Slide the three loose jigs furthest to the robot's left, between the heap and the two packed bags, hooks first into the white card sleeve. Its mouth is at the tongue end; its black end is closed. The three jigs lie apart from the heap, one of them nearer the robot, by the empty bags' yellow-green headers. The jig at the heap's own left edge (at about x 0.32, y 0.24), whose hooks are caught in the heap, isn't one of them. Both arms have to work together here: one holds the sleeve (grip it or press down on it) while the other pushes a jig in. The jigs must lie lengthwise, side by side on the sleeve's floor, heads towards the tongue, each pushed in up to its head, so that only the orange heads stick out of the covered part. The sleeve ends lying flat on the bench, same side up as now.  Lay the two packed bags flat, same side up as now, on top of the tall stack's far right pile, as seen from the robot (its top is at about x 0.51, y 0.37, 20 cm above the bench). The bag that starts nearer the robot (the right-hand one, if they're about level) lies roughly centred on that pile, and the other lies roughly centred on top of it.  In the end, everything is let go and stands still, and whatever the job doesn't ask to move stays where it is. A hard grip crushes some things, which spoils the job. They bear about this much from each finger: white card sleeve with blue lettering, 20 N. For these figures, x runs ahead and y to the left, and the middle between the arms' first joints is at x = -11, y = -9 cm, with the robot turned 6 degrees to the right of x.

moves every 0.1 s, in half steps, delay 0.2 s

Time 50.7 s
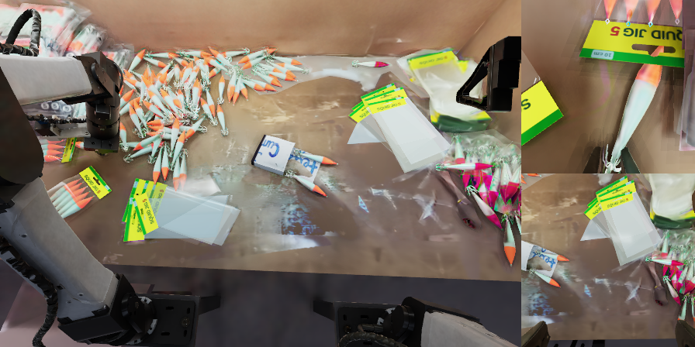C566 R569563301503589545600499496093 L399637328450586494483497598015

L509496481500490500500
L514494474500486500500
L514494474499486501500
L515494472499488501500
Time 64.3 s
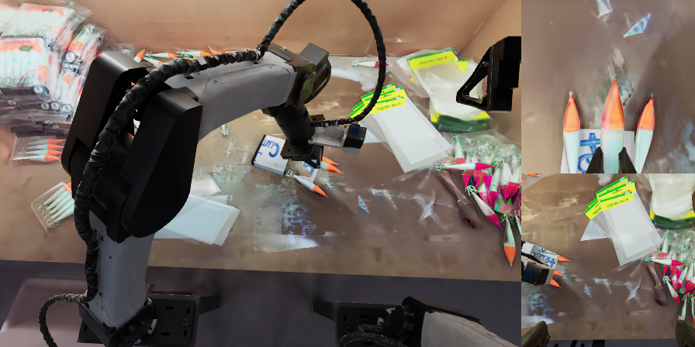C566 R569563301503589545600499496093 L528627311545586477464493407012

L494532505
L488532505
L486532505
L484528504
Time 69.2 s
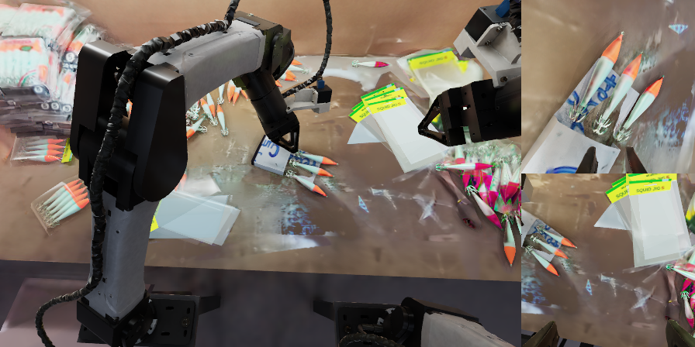C566 R564580303492592538598500520079 L514624320544584468522456413023

R464552522504458502494 L479488500470470503500
R461558528504454502494 L474488502467466503500
R466552523501462501494 L483486499473472503500
R461560522500458503494 L480488502469470501500
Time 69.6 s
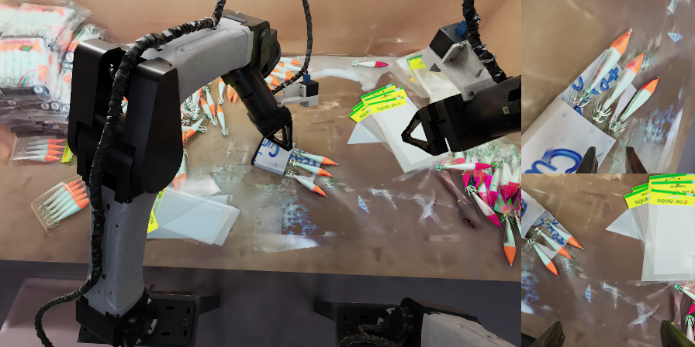C566 R560587306486592537593499537071 L511623321548580464533445423023

R461560525504454502494 L479490503464468503500
R465550518503462503494 L484490501470474503500
R462560518501458501494 L482496501469472499500
R459562521501456501494 L480496499468468494500
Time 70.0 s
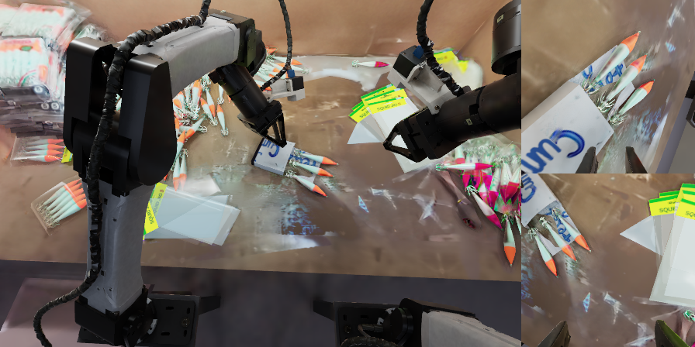C566 R556597309479592532584500554063 L507623323554575461544436437023

R463552515501462501494 L487498495472474493500
R458560517500460503494 L483508496469472490500
R455562519501456504494 L486512502471470486500
R460550515501462504494 L492512500475476488500
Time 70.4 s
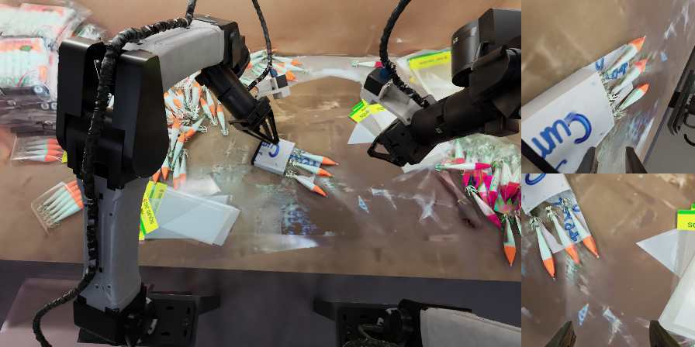C566 R552606311475593527573500568055 L504623324562568461549428452023

R458556514498460504494 L490514504475474488495
R457552512500460503494 L493512507477474486495
R457550512500462503494 L494510503478476488494
R460546510500466503494 L494506503482482489494
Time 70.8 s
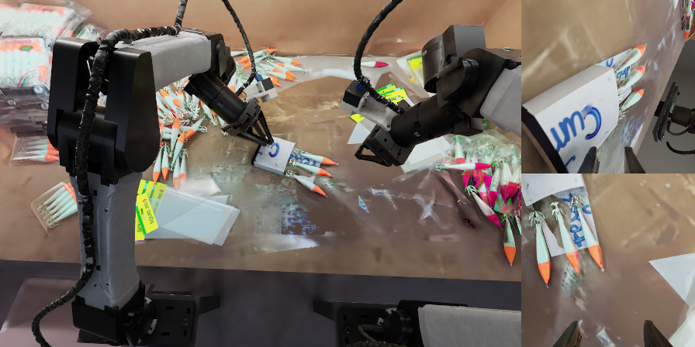C566 R547614314471593522560500580047 L501625325571560462550420467020

R466538507500470503494 L499502501488488492494
R469534507498474504494 L503500500489492494495
R470530503498476504494 L502502496489492497495
R473524503498480504494 L500504494490494498500
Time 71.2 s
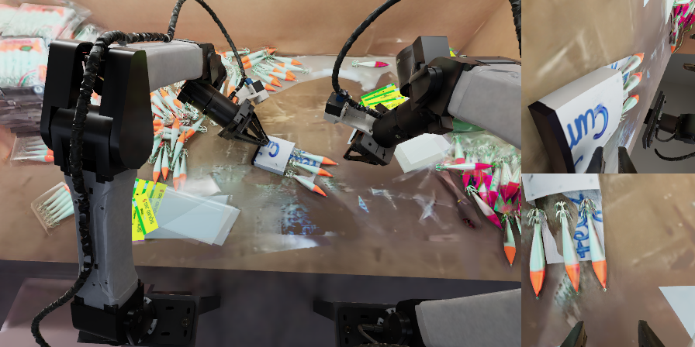C566 R543621317469593517547499588039 L500627326577553465548415476011

R476516503498484504494 L497504494489494499500
R477514502498484504494 L499500496492496500500
R479514503497486506494 L499500496493496501500
R477514505498484504494 L500500494493498501500
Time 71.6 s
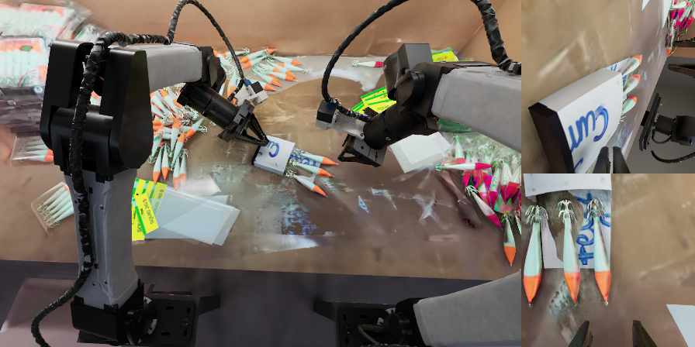C566 R541625317468594514540500591031 L500627326579551466546414478005

R479510503500486506495 L500500494493498501500
R480506502500490506500 L500500494493498501500
R483502499497492506500 L500500494
R486502497497494506500 L500500494
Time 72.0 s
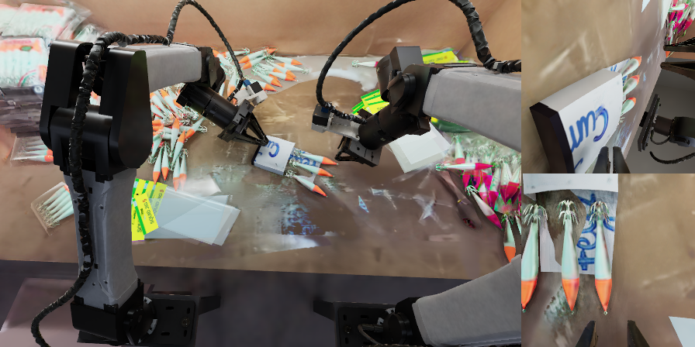C566 R539627318468594513536499593024 L500627326579551466547414480005

R486502497497494506500 L499500496
R486502497497496506500 L499500496
R487502495497496506500
R492500497
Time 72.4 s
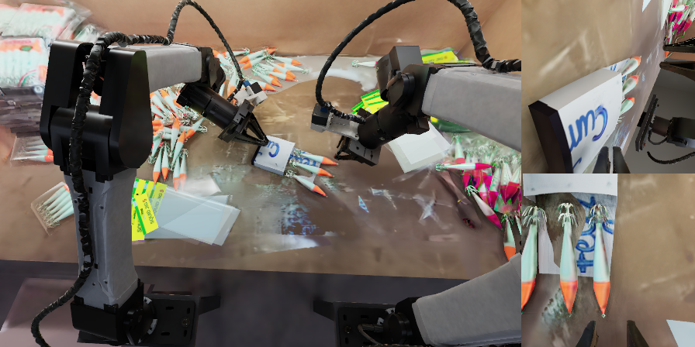C566 R539627318467594513534499594024 L500627325579550466547414482005

R496498498
hold
hold
R502502496
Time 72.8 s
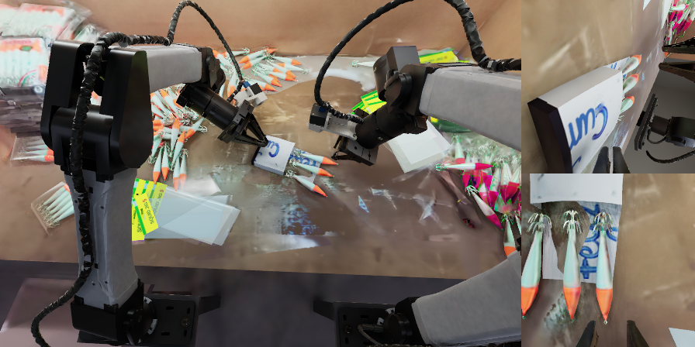C566 R537627319465593513533500594024 L500627325579550465547414483005

R502502496
hold
hold
hold
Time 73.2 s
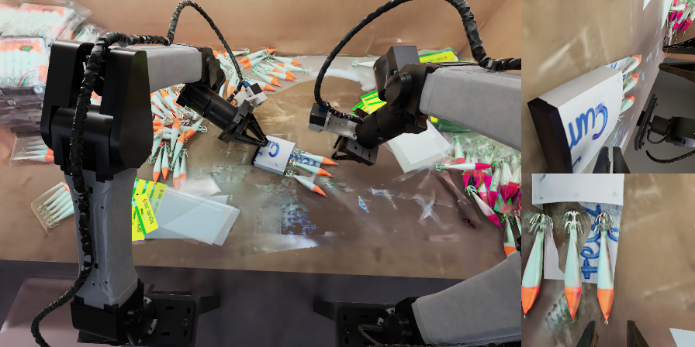C566 R537627318465593512533500594024 L500627325579550465547414483005

hold
R497514497497496494500 L499506501
R494530497495492488500 L499512501
R494542497496492487500 L497518503503498500500
R500544500499494487500 L497522503
R505538506503496489500 L497522506
R508536503503498489500 L498516510
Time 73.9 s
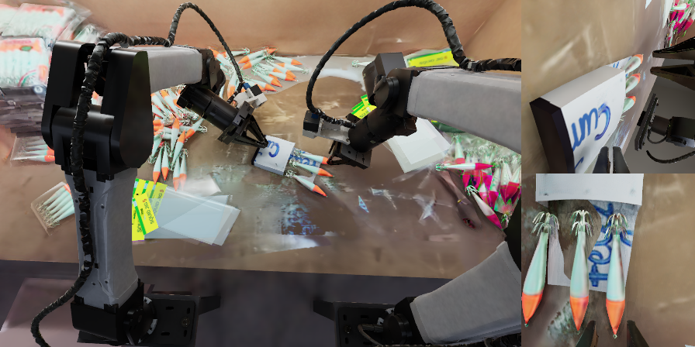C566 R535631317466594507529503596024 L500628325579550465547413483005

R508534500502498490500 L498516510
R509530498502498493500 L498516507
R510522499502500493500 L497516506
R509516498502500493500 L497516506
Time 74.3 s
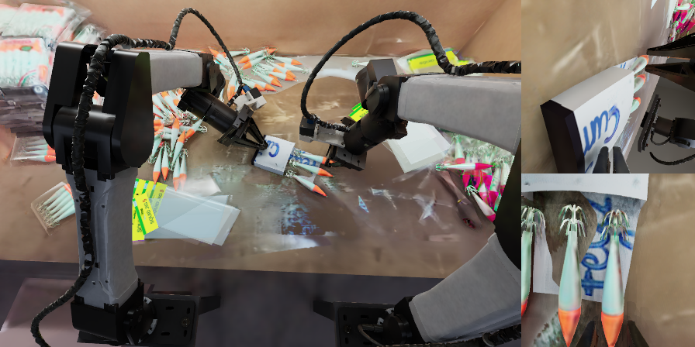C566 R535635318468595507528502596024 L500630325579550466547413483005

R509512498 L497516506
R507510496 L498516504
R509512495500500494495 L498516504
R509512495500500494495 L497516506
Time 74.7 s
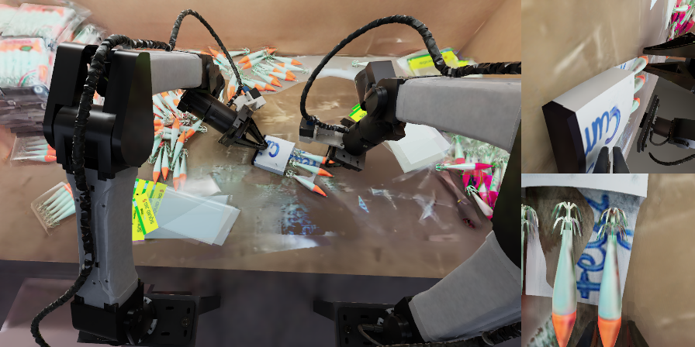C566 R535636318469595508528501596024 L500630325580549466546413483005

R507508496499500496494 L497516506
R504504499500500497494 L498516504
R503502500501500499494 L497514503
R501502501500500500494 L497514503
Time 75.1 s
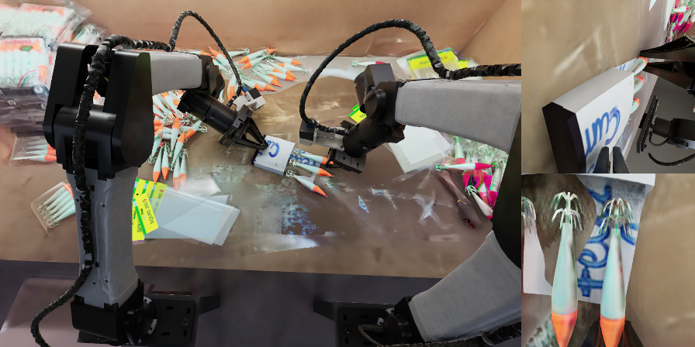C566 R536637318470595508528501596017 L500630325581548466546413484005

R501500499500500500495 L496514501
R500500500500500500495 L496512501
R500500500500500500495 L496512501
R501500499500500500507 L497512500
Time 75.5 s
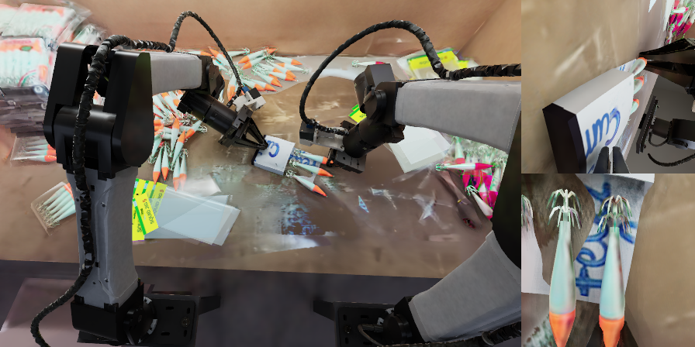C566 R536638318471595508528500596013 L500630325581548466545412484005

L499510501
L499510501
L499510501
L499510501
